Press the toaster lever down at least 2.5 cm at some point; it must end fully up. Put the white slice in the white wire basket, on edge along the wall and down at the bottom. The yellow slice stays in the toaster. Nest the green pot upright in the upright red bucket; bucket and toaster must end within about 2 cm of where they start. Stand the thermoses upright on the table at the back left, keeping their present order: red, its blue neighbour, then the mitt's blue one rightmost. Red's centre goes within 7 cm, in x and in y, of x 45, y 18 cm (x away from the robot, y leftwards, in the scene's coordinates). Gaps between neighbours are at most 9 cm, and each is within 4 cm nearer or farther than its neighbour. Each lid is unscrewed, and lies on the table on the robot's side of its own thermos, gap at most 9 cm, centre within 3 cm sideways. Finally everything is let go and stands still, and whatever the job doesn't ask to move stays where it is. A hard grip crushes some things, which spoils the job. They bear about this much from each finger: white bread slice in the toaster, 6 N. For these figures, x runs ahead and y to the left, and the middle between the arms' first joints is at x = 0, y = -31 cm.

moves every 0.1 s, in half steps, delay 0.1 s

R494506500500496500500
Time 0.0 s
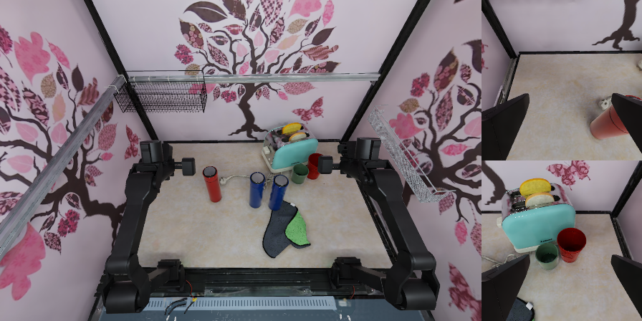C551 R583645369500563578600499500087 L430643368500561579600500499086

R477526501500488500500
R456552500499478499500
R436576494497466500500
R422594486496458499500
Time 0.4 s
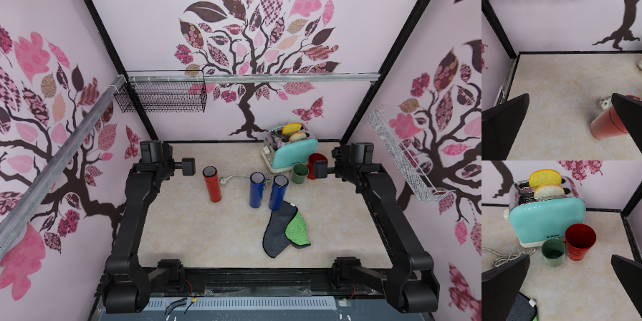C551 R578653369493564577599499510087 L430643368500561579600500499086

R410606472497452500500
R408614457500448500500
R412614444500448500500
R422608434500450500500
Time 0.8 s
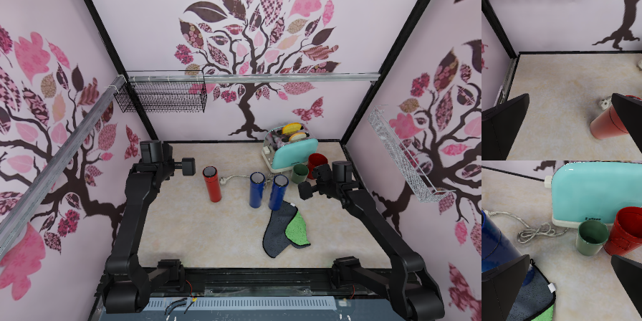C551 R561674362468565569591501542087 L430643368500561579600500499086

R432596429501456501500
R446582432501462501500
R462560444503470503500
R478534465503482503500
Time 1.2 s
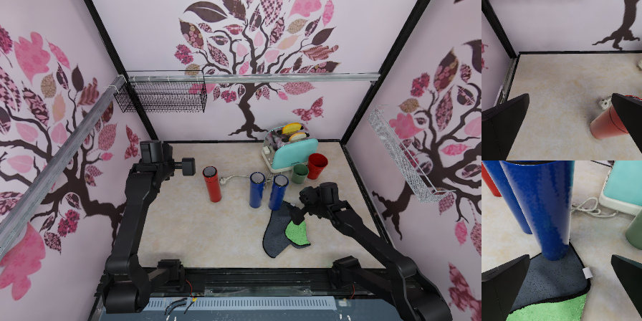C551 R548693348449565557575502566087 L430643368500561579600500499086

R491512486501492501500
R496500499
hold
hold
